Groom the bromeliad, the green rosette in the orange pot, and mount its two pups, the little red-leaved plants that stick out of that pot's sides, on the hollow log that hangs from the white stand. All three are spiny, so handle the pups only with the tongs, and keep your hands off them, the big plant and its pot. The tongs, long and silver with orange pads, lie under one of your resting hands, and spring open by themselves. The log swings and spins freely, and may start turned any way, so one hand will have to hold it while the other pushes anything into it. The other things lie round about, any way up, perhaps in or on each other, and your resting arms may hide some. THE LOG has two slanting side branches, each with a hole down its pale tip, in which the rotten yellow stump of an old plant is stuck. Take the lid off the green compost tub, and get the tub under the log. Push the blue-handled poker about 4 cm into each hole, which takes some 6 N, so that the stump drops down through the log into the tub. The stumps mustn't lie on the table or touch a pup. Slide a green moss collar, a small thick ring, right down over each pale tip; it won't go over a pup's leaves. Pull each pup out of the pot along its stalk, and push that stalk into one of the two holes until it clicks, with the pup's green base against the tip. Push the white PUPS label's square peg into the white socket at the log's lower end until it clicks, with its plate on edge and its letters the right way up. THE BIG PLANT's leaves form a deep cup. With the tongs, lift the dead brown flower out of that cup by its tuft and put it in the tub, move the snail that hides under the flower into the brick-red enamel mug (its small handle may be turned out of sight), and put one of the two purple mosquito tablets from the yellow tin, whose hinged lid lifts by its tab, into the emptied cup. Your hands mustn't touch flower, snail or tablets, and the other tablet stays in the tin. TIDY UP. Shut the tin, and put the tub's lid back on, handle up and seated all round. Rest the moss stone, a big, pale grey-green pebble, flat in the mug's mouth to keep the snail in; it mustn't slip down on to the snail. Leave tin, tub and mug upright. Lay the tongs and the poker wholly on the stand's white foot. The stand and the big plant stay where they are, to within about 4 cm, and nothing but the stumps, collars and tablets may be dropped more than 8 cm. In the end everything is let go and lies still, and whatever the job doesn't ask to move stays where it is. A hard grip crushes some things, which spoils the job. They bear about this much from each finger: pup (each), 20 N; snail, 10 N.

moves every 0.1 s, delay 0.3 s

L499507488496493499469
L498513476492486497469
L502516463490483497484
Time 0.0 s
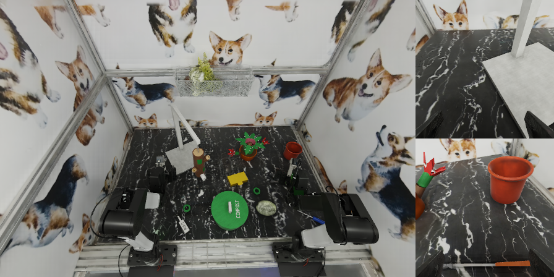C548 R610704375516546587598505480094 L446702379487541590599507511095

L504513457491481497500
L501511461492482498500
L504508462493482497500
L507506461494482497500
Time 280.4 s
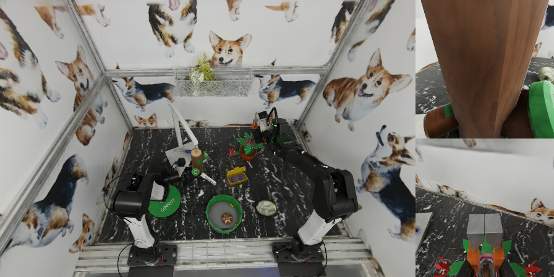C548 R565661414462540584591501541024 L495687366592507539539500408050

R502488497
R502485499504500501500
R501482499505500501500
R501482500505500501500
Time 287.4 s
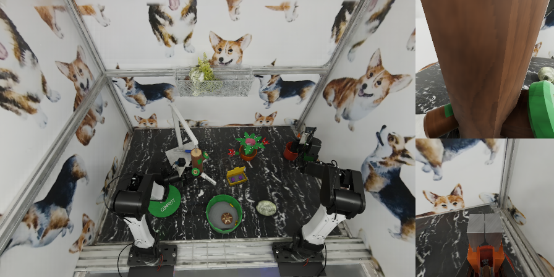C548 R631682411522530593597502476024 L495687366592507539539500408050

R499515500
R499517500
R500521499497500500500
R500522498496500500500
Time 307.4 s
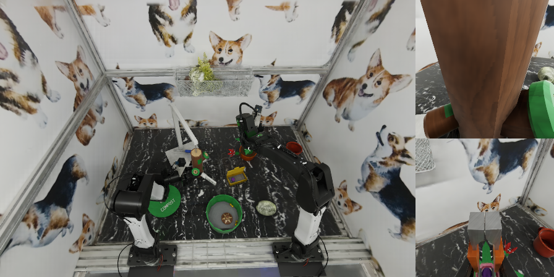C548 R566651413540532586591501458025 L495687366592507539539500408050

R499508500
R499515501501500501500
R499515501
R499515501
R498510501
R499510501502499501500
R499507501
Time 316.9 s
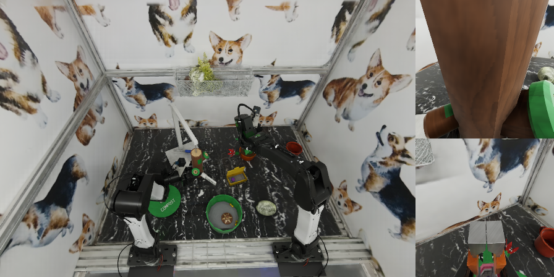C548 R565652414540532586590501457027 L495687366592507539539500408050

R504492493
R504491493
R503491494
R502492495
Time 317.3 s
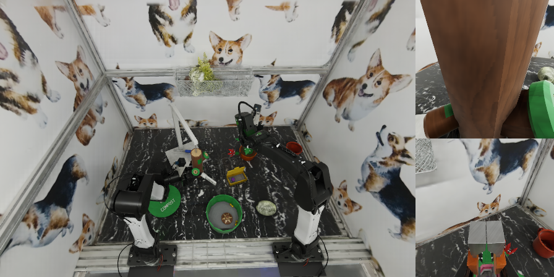C548 R565651413540533585590500457027 L495687366592507539539500408050

R501497498
R500502500
R499505501
R499504501
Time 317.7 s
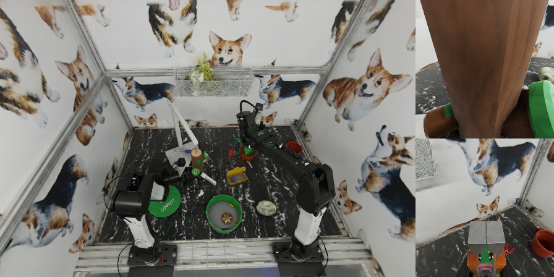C548 R566648412540532586590501457027 L495687366592507539539500408050

R499504501
R499504501
R499504501
R499504501
R499504501
R499504501
R499503501500500500489
R499503501500499500489
R499503501500499500494
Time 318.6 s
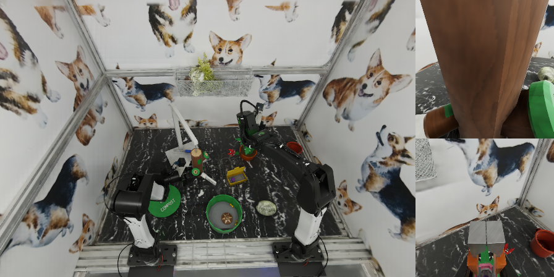C548 R566647412540532586590501457027 L495687366592507539539500408050

R499503501
hold
hold
R504506491495504504506
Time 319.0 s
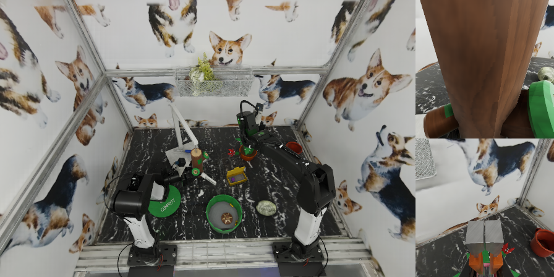C548 R566648412540533586590501457020 L495687366592507539539500408050

R508513481489507507500
R510509474487510512500
R509501471488512516500
R508501470488514519500
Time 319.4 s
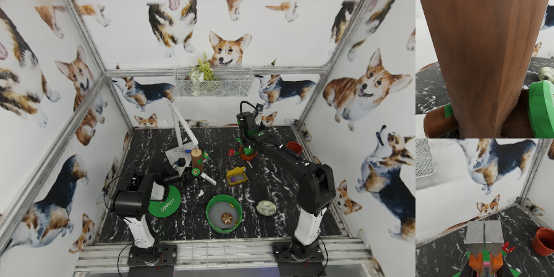C548 R567649411540535585590502456020 L495687366592507539539500408050

R508507469487514520500
R507518468486514520500
R507524467486514520500
R508529467486514520500
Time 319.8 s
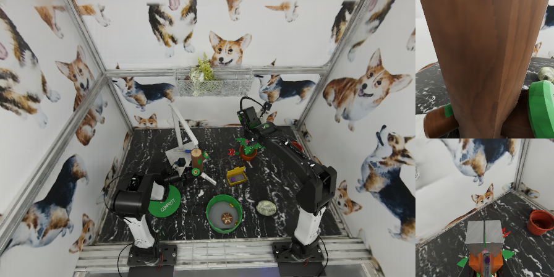C548 R569645405541547578583515447020 L495687366592507539539500408050

R508530468486514520500
R508530468486514520500
R510529468487515520500
R511529466487515520500
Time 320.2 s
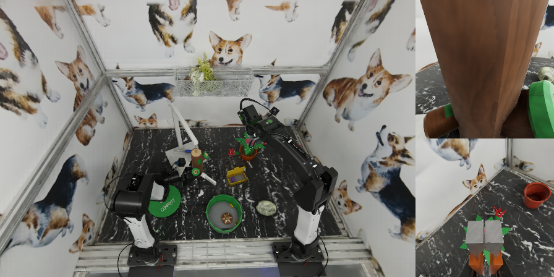C548 R570650397538563568572526436020 L495687366592507539539500408050

R511527464487515521500
R510521464489514522500
R509517465490514522500
R508518465490514521500
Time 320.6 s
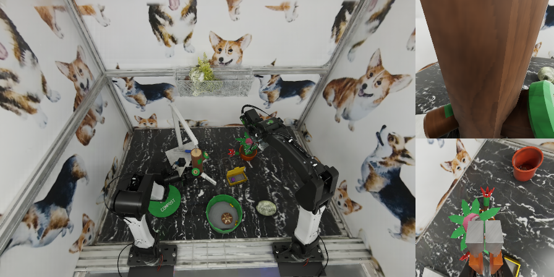C548 R571661390532578554558530424020 L495687366592507539539500408050

R506519466489514521500
R506520467489513521500
R506520468490513522500
R505518468490513522500
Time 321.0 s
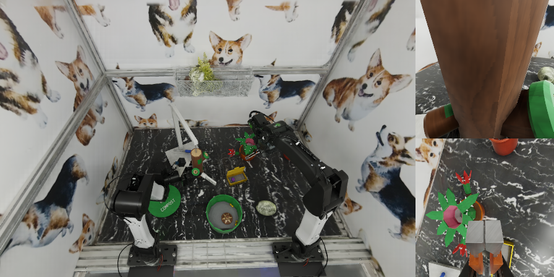C548 R574668382521588542540531414020 L495687366592507539539500408050

R504517469490513522500
R502517471491513522500
R502519472491512522500
R501522473491512523500
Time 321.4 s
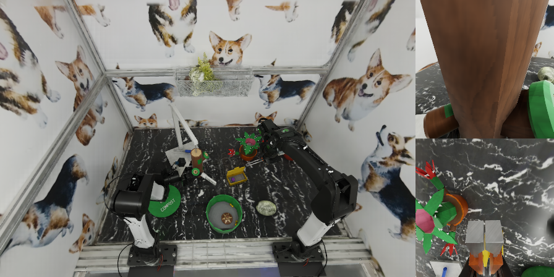C548 R577677373507595530522527406020 L495687366592507539539500408050

R501523475492512523500
R502527476492511521500
R502529477493510519500
R500522482495508515500
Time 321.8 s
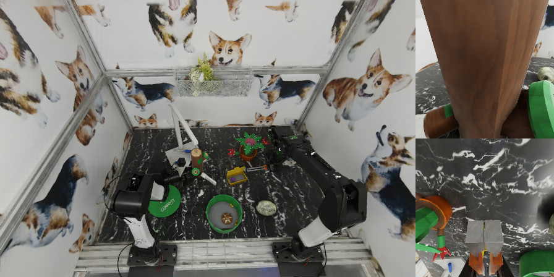C548 R580685365490597521504521402020 L495687366592507539539500408050

R500523483495507513500
R501522484495506511500
R503524483494506510500
R503521484494505508500
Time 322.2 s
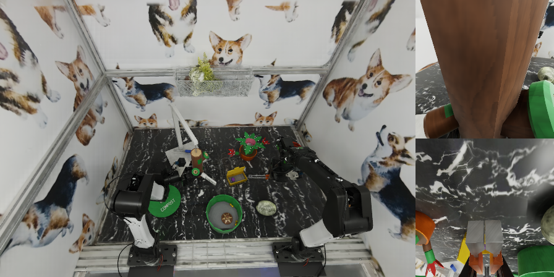C548 R582697358477596514490512401020 L495687366592507539539500408050

R500513488495504507500
R499510489496503506500
R500510489495503505500
R500511487494503505500
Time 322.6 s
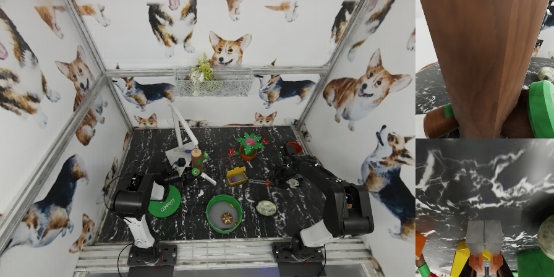C548 R584705354470595512484507402020 L495687366592507539539500408050

R500510487494503504500
R500510487494502504500
R500510487493502504500
R500510487493502504500
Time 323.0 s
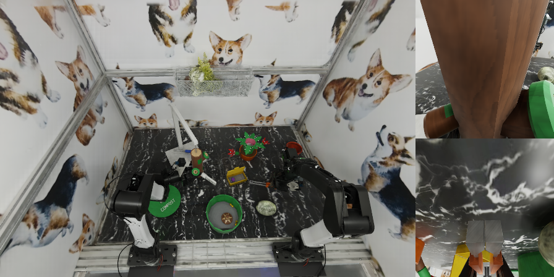C548 R584708353467593512481506402020 L495687366592507539539500408050

R500510487493502504500
R499508487493501503500
R499506488494501502500
R499504489494501502500
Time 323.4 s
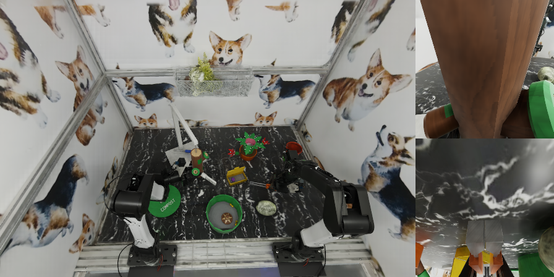C548 R584710352465593512479505402020 L495687366592507539539500408050

R499504489494501502500
R499503489494501502500
R499503489494501502500
R499503489494501501500
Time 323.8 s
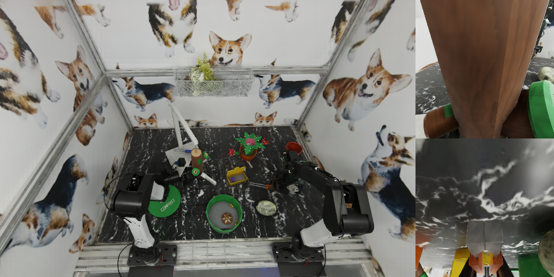C548 R585711352464592512479504402020 L495687366592507539539500408050

R499503491495500501500
R500502493496500501500
R500501495
R500500498
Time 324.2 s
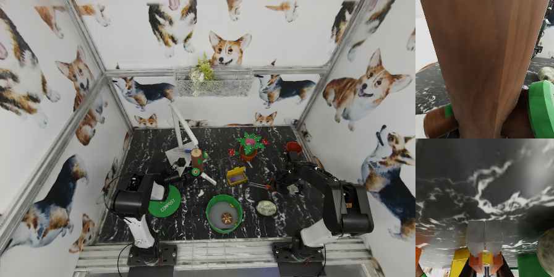C548 R584712351463592511478502402020 L495687366592507539539500408050

hold
hold
hold
hold
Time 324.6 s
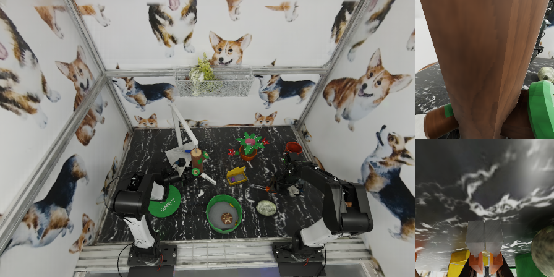C548 R584712349462592508478499403020 L495687366592507539539500408050

R500504503502500500500
R500509505
R500508505
R500509506
R500508505503500500500
R500509504
R500510503
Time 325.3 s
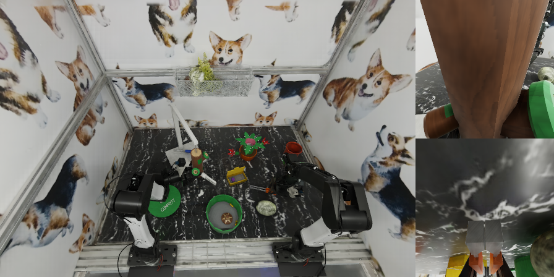C548 R584714349462592506478498403020 L495687366592507539539500408050

R500509504
R500509503502500500500
R500507503
R500504504
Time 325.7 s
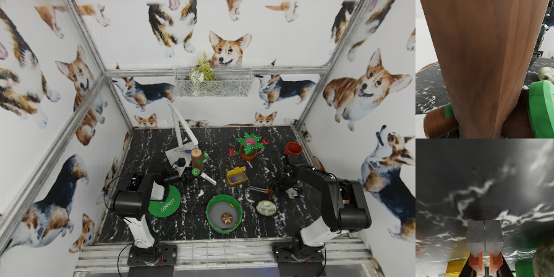C548 R584717348462592507477498403020 L495687366592507539539500408050

R500502505
R500501505
R500501504
R500500504
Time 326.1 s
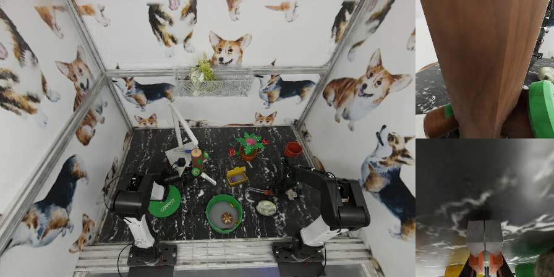C548 R584719348462592507477498403020 L495687366592507539539500408050

R500500503
hold
hold
hold
